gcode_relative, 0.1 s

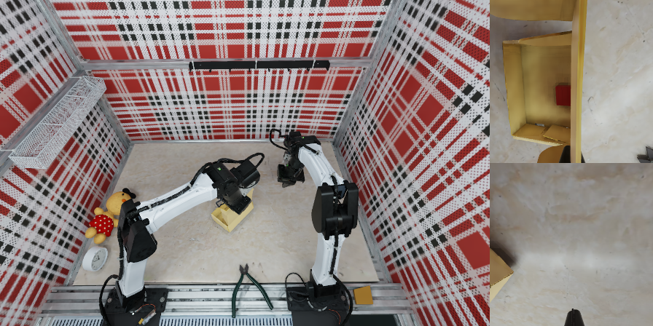R 381 -226 129, 1 19 -98, -6 -98 -19, 0. L 274 -40 159, 21 -13 -97, -68 -73 -5, 2. Camera -120 -68 875, 64 0 -77, -1 -100 -1

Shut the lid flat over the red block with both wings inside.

T1 G91 G1 X1.5 Y7.2 Z1.1 A0.9 B-0.5 C-1.3 S0.0
T2 G91 G1 X1.0 Y-1.5 Z-0.9 A-0.2 B0.0 C2.0 S0.0
